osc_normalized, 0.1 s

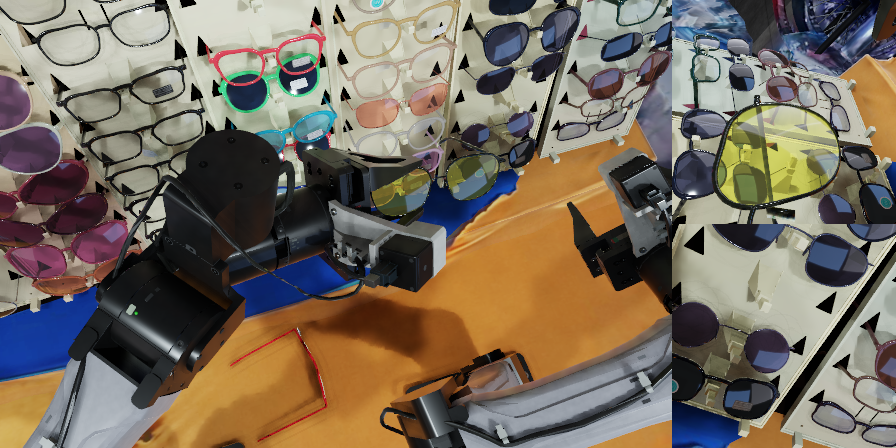R 164 -362 340, 89 -12 -43, 11 -88 47, 77. L 204 -138 403, 15 -95 -27, -66 11 -74, 45. Camera 47 -21 801, 34 -10 -94, -28 -96 0

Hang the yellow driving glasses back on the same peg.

[-0.008, -0.017, 0.011, 0.000, -0.002, -0.019, -0.70, 0.014, -0.077, 0.005, -0.020, -0.017, -0.026, 0.16]
